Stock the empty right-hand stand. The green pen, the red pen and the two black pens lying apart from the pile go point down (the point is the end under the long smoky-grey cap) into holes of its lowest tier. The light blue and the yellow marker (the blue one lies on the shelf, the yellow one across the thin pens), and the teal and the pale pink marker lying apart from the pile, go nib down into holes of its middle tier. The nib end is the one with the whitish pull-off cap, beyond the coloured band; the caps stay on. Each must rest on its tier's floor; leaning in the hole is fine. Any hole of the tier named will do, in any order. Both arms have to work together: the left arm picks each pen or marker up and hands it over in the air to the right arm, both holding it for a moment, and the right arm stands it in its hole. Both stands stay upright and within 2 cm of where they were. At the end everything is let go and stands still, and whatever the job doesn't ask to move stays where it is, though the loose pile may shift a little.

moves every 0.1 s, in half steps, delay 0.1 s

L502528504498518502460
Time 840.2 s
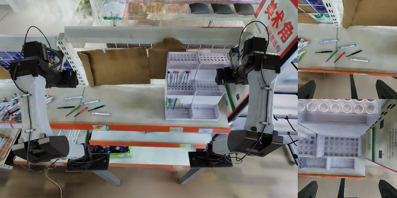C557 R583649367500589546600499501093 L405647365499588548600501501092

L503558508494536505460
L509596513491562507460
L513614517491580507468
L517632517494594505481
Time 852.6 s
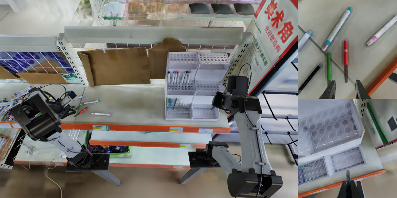C557 R582674354511583555594510466008 L388710364536587533568500426031

R544546504491486489494 L494504498
R522552500493486493494
R502536498496488498494
R496520498496492500493
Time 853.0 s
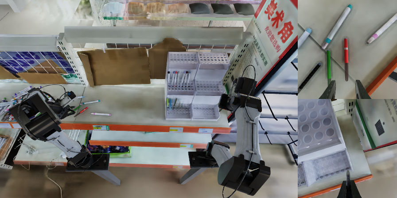C557 R592681356515585551595502468008 L387711364536587533568500426031

R494506499500494502493
R494504499
R494504499
R494504498
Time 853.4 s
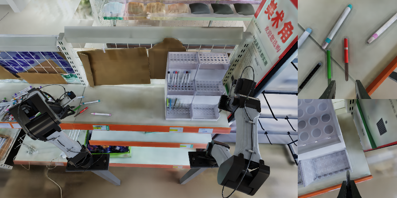C557 R592682356515585551595501469008 L387711364536587533567500426031

R496502498
hold
hold
hold
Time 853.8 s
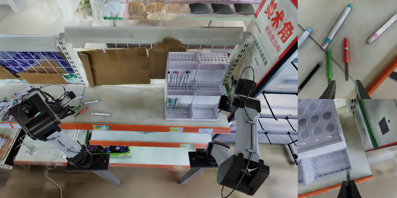C557 R591683356513585551596502471008 L387711364536587533567500426031

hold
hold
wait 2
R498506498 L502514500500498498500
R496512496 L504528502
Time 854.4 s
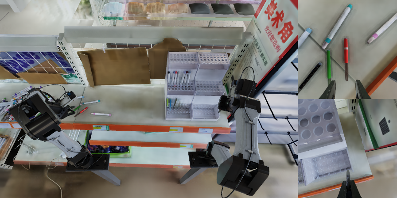C557 R591683355513585551596503471008 L387711364536587533568499426031

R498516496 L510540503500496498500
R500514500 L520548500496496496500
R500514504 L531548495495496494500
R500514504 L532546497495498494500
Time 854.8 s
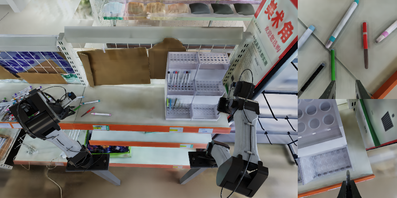C557 R591685354513585551596503471008 L385715366534587536569503427031

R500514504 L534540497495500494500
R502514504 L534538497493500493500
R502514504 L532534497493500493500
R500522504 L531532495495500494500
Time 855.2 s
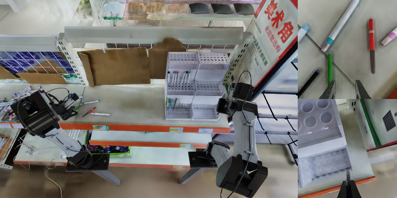C557 R591687355513585552596503471008 L387720368534587536569502428031

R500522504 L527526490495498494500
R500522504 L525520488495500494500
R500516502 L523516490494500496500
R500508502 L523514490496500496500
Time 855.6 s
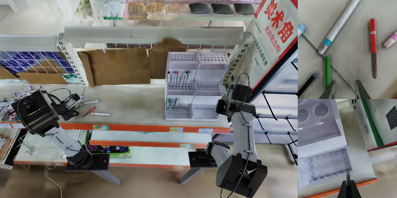C557 R591691355513585552596503471008 L388722368535587535570501428031

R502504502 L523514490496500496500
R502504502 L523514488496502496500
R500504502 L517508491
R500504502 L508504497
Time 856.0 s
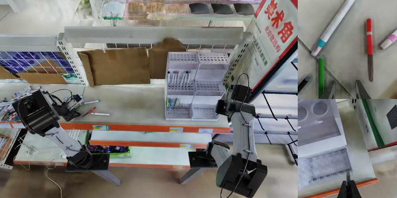C557 R591691355513585552596503471008 L390723367536587534569500428031

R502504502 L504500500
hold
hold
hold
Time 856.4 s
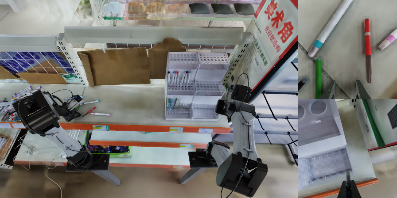C557 R591691356513585551596503471008 L390724367536587533569499428031

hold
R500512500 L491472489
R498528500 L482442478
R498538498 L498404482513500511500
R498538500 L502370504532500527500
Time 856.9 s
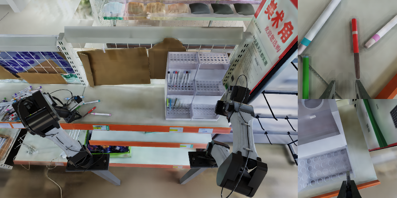C557 R591695356513585551596503471008 L392721363540587529569493428031

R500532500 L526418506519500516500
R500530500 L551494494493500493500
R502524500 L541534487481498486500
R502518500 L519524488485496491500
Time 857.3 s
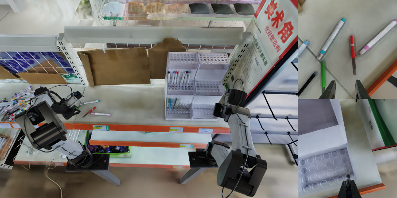C557 R591700356513585552596503471008 L396710364534586537568504427032

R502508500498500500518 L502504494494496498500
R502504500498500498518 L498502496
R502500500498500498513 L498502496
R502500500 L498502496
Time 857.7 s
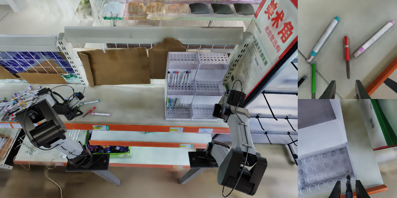C557 R591702356512585551596503471024 L398711363536587534569500428032

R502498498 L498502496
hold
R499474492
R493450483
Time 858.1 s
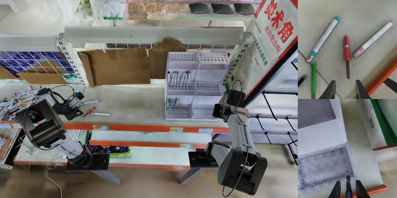C557 R590702356513586550596503471024 L398711363536587534569500428032

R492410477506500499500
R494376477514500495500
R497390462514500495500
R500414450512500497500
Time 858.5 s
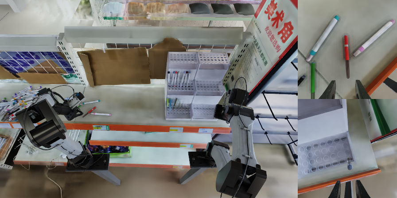C557 R588692348512588547596503471024 L398712363536587534569500428032

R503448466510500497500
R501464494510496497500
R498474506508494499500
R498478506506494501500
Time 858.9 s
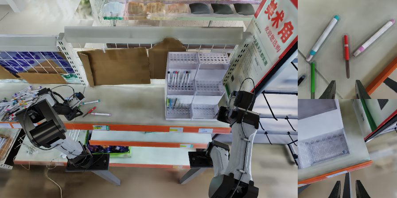C557 R589686343515586549595502469024 L398712363536587534569500428032

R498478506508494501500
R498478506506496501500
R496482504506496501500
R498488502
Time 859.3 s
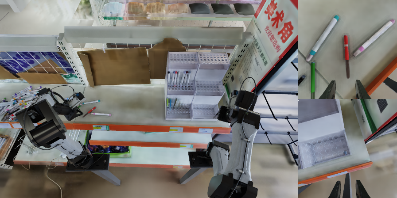C557 R588685343514585550595502470024 L398712363536587534569500428032

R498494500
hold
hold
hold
